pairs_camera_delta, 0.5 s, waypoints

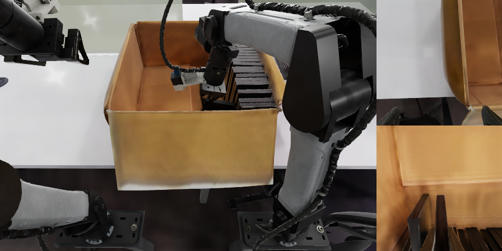R 51 -73 592, -18 61 77, 0 -79 62, 15. L -269 -139 414, 4 15 99, 100 -1 -4, 93. Camera 565, -1 -59 -80

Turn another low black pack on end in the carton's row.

R: position x=+6 y=-37 z=-59 rotation rx=+0.7 ry=-17.8 rz=+11.3 grip=-3
